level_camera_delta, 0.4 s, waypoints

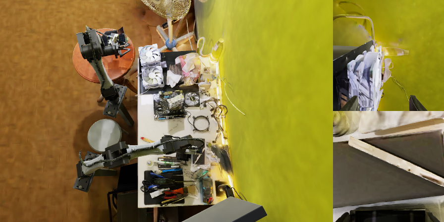R 128 1241 133, 54 84 -9, -17 0 -98, 76. L -241 1152 758, 97 7 25, 6 -100 3, 53. Camera 1255, 0 96 29, 100 0 0

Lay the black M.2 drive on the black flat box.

R505467503500499501488 L500500500500500500501
